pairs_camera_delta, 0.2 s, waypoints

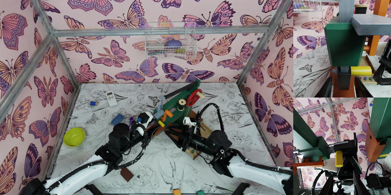R 94 138 700, -91 -35 22, -14 75 65, 31. L 35 114 734, 76 -40 51, 64 59 -49, 38. Camera 880, -2 -64 -77

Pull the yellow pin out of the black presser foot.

R: position x=+2 y=-3 z=-5 rotation rx=+1.8 ry=-0.4 rz=+0.4 grip=-1 | L: position x=+0 y=+0 z=+0 rotation rx=+0.1 ry=+0.6 rz=+0.6 grip=-1
